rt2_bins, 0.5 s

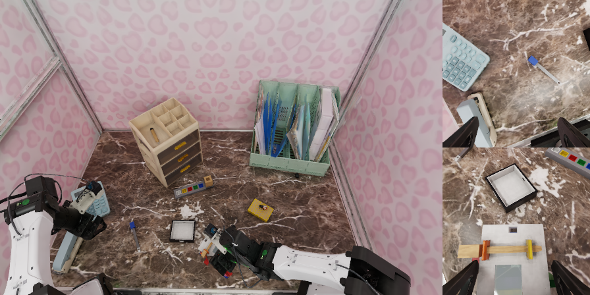R 156 -34 69, 37 56 -74, 84 -55 1, 89. L 199 363 171, 31 -14 -94, -42 -91 0, 89. Camera -103 -57 912, 63 2 -77, 1 -100 -1

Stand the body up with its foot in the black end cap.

0 128 128 128 128 128 128 19 128 128 128 128 128 128 19
